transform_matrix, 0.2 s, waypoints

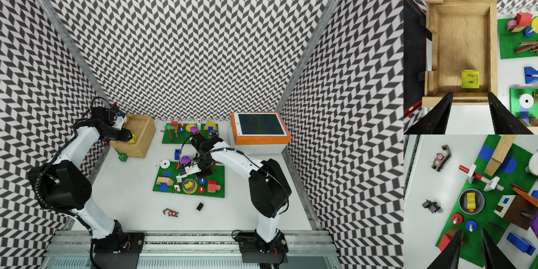R 259 -23 104, -14 34 -93, 93 37 0, 32. L 459 366 173, 50 -6 -86, -12 -99 0, 58. Camera -47 -54 795, 64 1 -77, 0 -100 -1
right matrix: -0.342 0.930 -0.135 0.259 0.865 0.368 0.341 -0.023 0.367 -0.001 -0.930 0.104; gripper: 0.032
left matrix: 0.857 -0.122 0.501 0.459 -0.103 -0.993 -0.065 0.366 0.505 0.004 -0.863 0.173; gripper: 0.058

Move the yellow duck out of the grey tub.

right matrix: -0.380 0.910 -0.163 0.258 0.844 0.413 0.342 -0.013 0.379 -0.007 -0.925 0.093
left matrix: 0.860 -0.120 0.495 0.460 -0.101 -0.993 -0.066 0.366 0.500 0.006 -0.866 0.170; gripper: 0.059
